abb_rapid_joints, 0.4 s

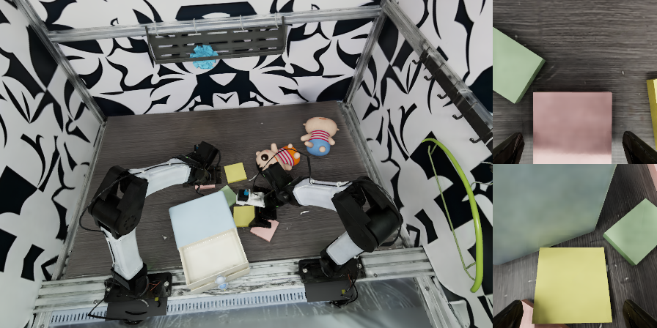R joints 33 86 36 -16 -33 -46, 202 -69 40, 1 64 -76, 100 -7 -5, 87. L joints -36 110 68 -29 -13 -34, 363 99 29, 42 0 -91, 2 -100 1, 88. Camera -170 -38 909, 55 -3 -83, -8 -100 -2
T_ROB_R: MoveAbsJ [32.9,86.3,36.3,-15.8,-32.8,-46.0], vmax, fine, tool0;
T_ROB_R: g_MoveTo 87.5;
T_ROB_L: MoveAbsJ [-35.5,109.9,68.3,-28.8,-13.2,-33.8], vmax, fine, tool0;
T_ROB_L: g_MoveTo 87.8;

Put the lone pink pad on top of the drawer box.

T_ROB_R: g_MoveTo 87.4;
T_ROB_L: MoveAbsJ [-35.4,110.6,67.9,-27.6,-13.0,-33.7], vmax, fine, tool0;
